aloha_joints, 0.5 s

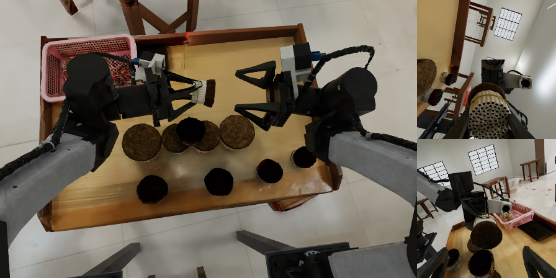R joints 0 103 43 64 -77 20, 365 -104 210, 21 98 2, 94 -20 -28, 85. L joints -19 108 56 41 62 -95, 375 -18 191, 15 -98 -9, 26 -5 96, 39. Camera 159 21 636, 26 -12 -96, -10 -99 10
[-0.334, 1.879, 0.970, 0.722, 1.082, -1.658, 0.42, 0.003, 1.802, 0.758, 1.121, -1.351, 0.358, 0.91]

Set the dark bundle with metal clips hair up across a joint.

[-0.377, 1.961, 0.976, 1.046, 1.032, -1.932, 0.27, -0.005, 1.851, 0.753, 1.375, -1.343, 0.542, 0.92]
